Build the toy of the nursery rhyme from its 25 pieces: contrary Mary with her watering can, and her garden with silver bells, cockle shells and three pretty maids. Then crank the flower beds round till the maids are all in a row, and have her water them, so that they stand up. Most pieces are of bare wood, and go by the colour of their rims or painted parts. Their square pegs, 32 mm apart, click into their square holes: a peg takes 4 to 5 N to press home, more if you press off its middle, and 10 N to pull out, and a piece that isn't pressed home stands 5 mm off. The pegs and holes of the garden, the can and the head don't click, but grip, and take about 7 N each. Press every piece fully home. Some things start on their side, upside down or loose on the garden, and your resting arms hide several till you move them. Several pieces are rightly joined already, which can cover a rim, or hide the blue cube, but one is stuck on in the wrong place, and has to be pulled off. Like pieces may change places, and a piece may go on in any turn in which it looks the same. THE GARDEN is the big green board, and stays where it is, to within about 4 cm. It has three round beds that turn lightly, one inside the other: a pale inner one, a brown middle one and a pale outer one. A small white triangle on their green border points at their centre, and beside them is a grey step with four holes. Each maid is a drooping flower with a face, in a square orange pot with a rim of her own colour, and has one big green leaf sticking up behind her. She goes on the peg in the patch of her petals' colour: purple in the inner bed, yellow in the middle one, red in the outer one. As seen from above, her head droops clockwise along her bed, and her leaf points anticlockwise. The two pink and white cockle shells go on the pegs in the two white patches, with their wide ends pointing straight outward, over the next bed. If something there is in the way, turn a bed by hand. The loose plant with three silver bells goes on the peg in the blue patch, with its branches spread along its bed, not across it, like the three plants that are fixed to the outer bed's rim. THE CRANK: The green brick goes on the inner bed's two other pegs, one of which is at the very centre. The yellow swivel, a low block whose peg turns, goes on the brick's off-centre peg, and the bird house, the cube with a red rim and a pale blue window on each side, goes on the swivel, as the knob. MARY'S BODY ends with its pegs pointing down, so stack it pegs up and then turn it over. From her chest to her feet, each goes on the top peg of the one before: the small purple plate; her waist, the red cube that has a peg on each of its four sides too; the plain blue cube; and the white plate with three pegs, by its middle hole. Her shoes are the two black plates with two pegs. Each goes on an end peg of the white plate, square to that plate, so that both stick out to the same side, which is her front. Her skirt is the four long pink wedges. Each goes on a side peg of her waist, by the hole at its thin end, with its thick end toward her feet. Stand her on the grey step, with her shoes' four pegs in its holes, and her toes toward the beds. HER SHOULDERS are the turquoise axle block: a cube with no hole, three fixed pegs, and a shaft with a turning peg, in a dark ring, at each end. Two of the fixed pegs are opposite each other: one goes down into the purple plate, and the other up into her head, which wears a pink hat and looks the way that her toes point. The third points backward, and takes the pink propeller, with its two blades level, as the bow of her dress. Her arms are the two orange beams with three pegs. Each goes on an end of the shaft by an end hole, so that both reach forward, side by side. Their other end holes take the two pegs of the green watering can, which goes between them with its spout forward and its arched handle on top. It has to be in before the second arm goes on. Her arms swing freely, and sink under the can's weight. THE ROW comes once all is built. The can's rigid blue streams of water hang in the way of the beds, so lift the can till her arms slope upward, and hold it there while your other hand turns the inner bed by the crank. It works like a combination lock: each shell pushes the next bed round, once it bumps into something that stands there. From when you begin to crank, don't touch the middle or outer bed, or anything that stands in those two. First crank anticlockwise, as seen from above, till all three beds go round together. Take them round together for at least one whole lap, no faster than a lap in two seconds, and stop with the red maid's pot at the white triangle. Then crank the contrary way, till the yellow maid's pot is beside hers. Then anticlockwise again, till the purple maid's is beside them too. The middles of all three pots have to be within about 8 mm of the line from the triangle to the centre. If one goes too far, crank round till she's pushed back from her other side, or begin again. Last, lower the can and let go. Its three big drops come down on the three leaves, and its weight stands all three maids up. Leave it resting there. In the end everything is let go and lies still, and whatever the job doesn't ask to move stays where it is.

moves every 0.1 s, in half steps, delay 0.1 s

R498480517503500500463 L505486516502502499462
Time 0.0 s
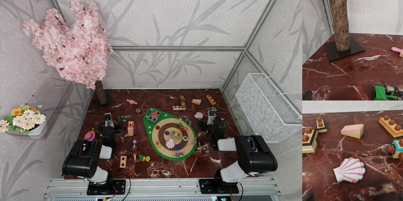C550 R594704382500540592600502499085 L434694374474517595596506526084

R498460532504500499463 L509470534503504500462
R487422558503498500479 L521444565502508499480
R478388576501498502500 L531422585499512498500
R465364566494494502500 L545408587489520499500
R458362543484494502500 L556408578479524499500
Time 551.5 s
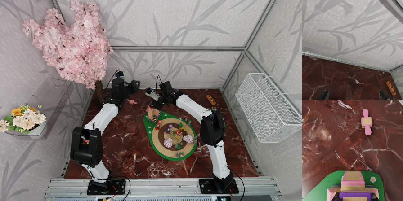C550 R501687398439573530544500590030 L478652413541526588577438483055

R498468491495500494490
R499470493
R498474494
R498486494
R496492495
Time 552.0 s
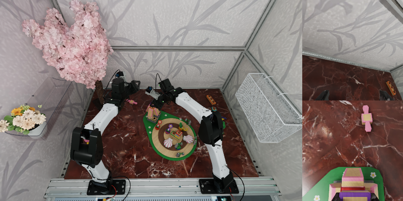C550 R502685398441576528545501589030 L478652413541526588577438483055

R496494498
R496498498
R496496498
R494490499
R491484502505498503490
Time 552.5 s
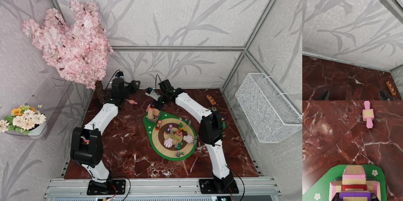C550 R503687397442577527545502589030 L478652413541526588577438483055

R491484502505498503490
R491484502505498503490
R493484501505498503490
R493484501505498503490
R492484499505498503490
R492482499505498503490
R492482499
R494482499
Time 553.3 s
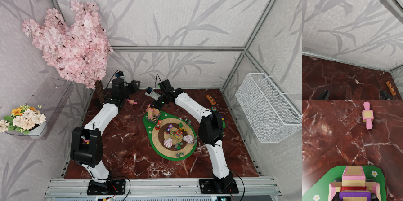C550 R502687398442576528545502589030 L478652413541526588577438483055

R494482499
R494482499
R493484498
R493484498
R494484499
R496484498
R496484498
R496484498
R496484498
R496484498
R496484498
R497484500
R496484498
R496484498
R496482501512500521490
R496480501518502542490
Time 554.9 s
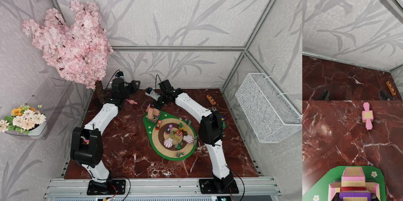C550 R502687398439573530545500589030 L478652413541526588577438483055

R496480498515502539490
R490476503509500528490
R487474503504498515490
R490478500503498510490
R491482502503498510490
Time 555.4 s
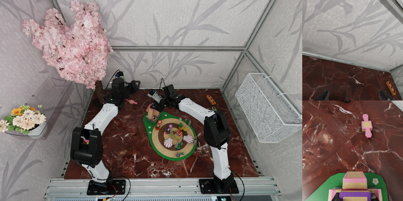C550 R502688397432565533545501589030 L478652413541526588577438483055

R491484502503498510490
R490484500503498510490
R490484500503498508490
R491484502503498508490
R492484503503500508490
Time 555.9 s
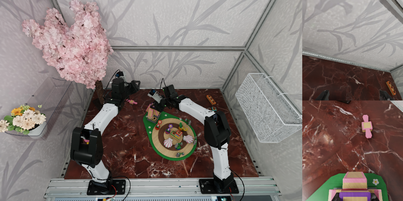C550 R502688397431565533545502589030 L478652413541526588577438483055

R492484503503500508490
R491484502503500508490
R492484503503500508490
R492484503503500508490
R492484503503500508490
R492484503503500508490
R495490504503500508490
R495494504505498509490
R494496502505498509490
R492498503503498508490
R492500503502500506490
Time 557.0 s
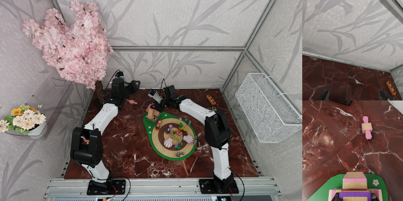C550 R502688397430563534545502589030 L478652413541526588577438483055

R494504505
R494504505
R494506505
R494506505
R494506505
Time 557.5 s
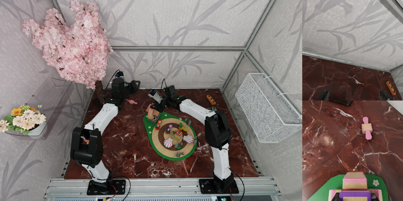C550 R502688397430562534545502589030 L478652413541526588577438483055

R494506505
R494506505
R494506505
R494506505
R494506505
R494506505
R492510503
R492512503504500505490
R501540494496500498490
R507570487485502491490
R517602476475502481490
R526632465466504473490
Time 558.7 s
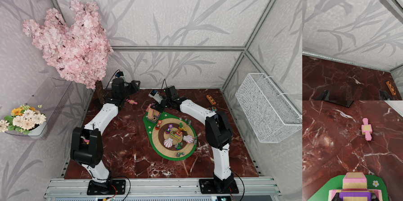C550 R503688397429561535545502589030 L478652413541526588577438483055

R537660450457504468490
R547688437448506460490
R547686437449504461490
R546684439449504461490
R531640458463504473490
R514596476476502483490
R503562488485500491490
R496530498496498498490
R496530498
R497530500
R496530498
R497530500
R497530500
R497530500
R496532498
R497530500
R497530500
R497530500
R497530500
R497530500
R510562487485502491490
R523594474476502483490
R538636458463504473490
R553678438450506463490
R558692432440508463490
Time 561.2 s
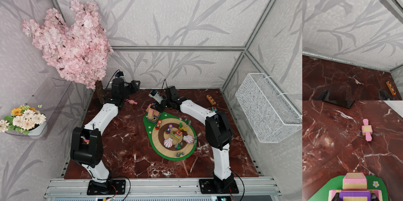C550 R503688397428560535545502589030 L478652413541526588577438483055

R563704428430510463490
R563704425432508452490
R562704421432504442490
R561702419443504440490
R564700419456504443490
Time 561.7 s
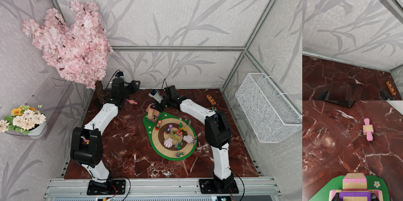C550 R502688397429562532544504590030 L478652413541526588577438483055

R562692423461506457490
R560690427461508467490
R558690432450508468490
R557694433435510469490
R542664447444506468490
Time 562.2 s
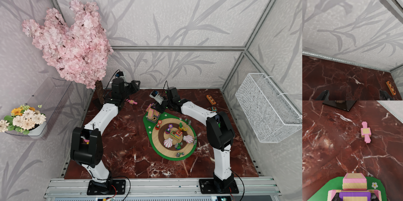C550 R503688397426557537545500589030 L478652413541526588577438483055

R531634458456504466490
R517588474473502475490
R505540491489500489490
R505540491490502490490
R505540491490502490490
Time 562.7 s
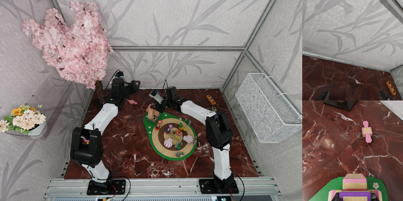C550 R503688397427558535544502590030 L478652413541526588577438483055

R505542491489502489490
R505542491489502489490
R505542491489502489490
R505540491490502490490
R507542489488502491490
R505540491488502491490
R505542491488502491490
R505540491490502490490
R518578478479502483490
R530616467470504478490
R546662446454506467490
R563706425440506456490
R563704425438506450490
R563704425434506442490
R560700425444504445490
R561698422456504451490
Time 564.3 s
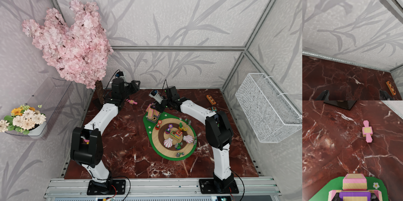C550 R502688397427560534544502590030 L478652413541526588577438483055

R562694426459508464490
R558690432456508473490
R558694434441510470490
R556696436427510466490
R557702433425508452490
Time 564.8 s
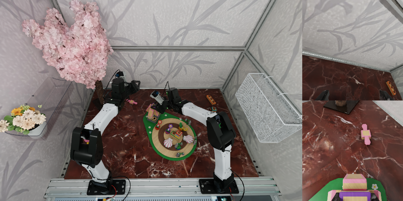C550 R503688397425555537544500590030 L478652413541526588577438483055

R558706424423506441490
R553688428438504450490
R551670439456506461490
R532608463477504477490
R511542489497502492490
